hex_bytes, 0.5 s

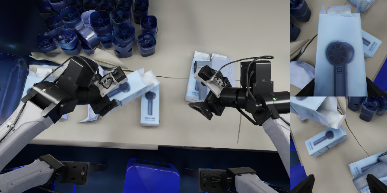R 175 618 210, -61 72 33, 55 8 83, 91. L -108 629 212, 47 84 28, 52 -1 -85, 70. Camera 802, 0 95 31, 100 0 0

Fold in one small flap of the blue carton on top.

8298117E4A798BA55200B9C78AF94655180AB7B41A
